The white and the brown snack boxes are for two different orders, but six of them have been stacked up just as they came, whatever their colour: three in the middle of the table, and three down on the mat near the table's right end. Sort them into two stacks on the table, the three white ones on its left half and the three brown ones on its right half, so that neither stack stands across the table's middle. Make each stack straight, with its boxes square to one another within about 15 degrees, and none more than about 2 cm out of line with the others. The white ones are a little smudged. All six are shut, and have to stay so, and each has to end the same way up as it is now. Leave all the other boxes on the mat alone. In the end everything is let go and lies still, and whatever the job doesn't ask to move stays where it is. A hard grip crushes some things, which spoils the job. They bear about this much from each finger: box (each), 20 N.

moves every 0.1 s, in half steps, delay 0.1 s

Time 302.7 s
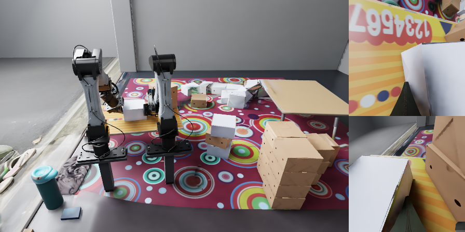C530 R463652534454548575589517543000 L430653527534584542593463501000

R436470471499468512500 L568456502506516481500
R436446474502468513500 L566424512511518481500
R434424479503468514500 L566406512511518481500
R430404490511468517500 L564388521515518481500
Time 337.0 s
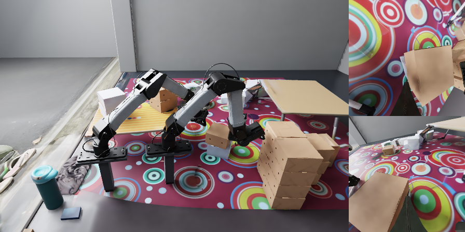C530 R588668499512538592598513482000 L549672519551585509572463441000

R486568507495502507500 L516550492500492500500
R481564512496500506500 L520562486499494503500
R480560514 L527560487501496502500
R472544521500496504500 L538530486
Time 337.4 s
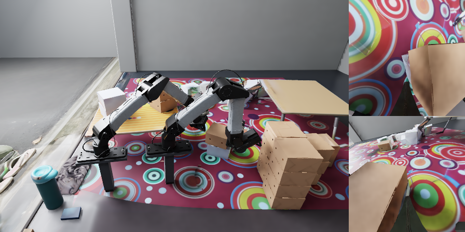C530 R587679498515540590597513479000 L549682518551586510574463443000

R465530524500496509500 L550498488505500493500
R467514523502494508500 L557474485505502488500
R470506524504494507500 L558466482503504487500
R463504525504490509500 L558468469501508488500
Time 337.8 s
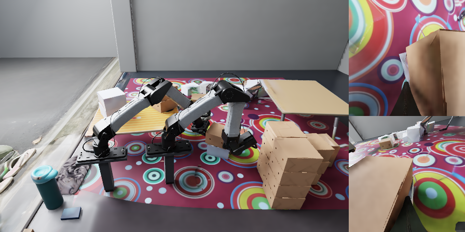C530 R584683500513540591597515480000 L553686515551585509573463442000

R455502527506488513500 L560466459497510486500
R463488525507488510500 L561442465499510485500
R472474525507488505500 L563416473503508483500
R480444523505490502500 L561382479504506482500
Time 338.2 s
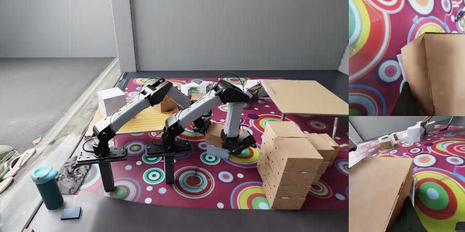C530 R583683501513540591597515480000 L554686515551585509572463442000

R484414521506490499500 L559348484506506481500
R487420524507490496500 L564348484507506479500
R490444525509490496500 L572356488512506474500
R485470523507490501500 L566382489508506476500
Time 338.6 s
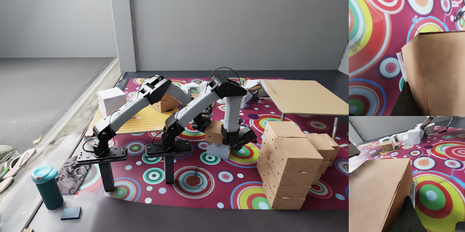C530 R583676501513540591597515479000 L553680514550586509573463443000

R479480521506490504500 L559402484507506479500
R479480521505488502500 L559404484505508479500
R479478521505488502500 L559404484505508479500
R481480521507490501500 L557408485505508479500
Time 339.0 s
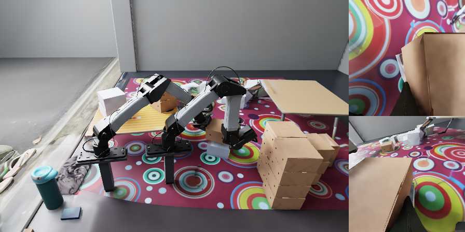C530 R583675501513540591597515479000 L554678515550586510573463443000

R482486518507490501500 L554418482505508479500
R477494516506490504500 L549428478503508483500
R477496516506490504500 L548434476503508483500
R477496516506490504500 L548436476502510481500
